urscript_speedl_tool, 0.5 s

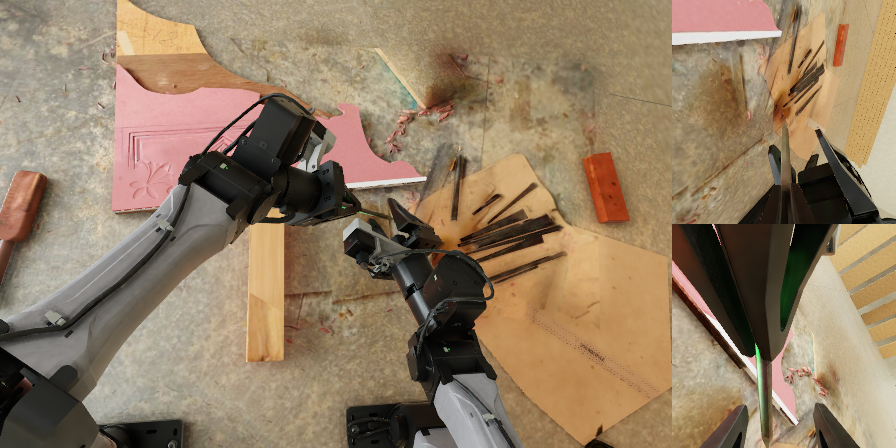R 154 562 186, -29 35 89, 50 -74 45, 48. L 98 537 190, 80 60 4, 60 -80 6, 7. Camera 712, 13 95 29, 99 -14 0

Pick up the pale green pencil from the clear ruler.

speedl(in_tool([-0.001, -0.001, -0.024, 0.00, 0.00, 0.00]), a=5) # right
rq_move(116) # right
speedl(in_tool([-0.001, 0.003, 0.003, -0.01, -0.01, 0.02]), a=5) # left
rq_move(255) # left
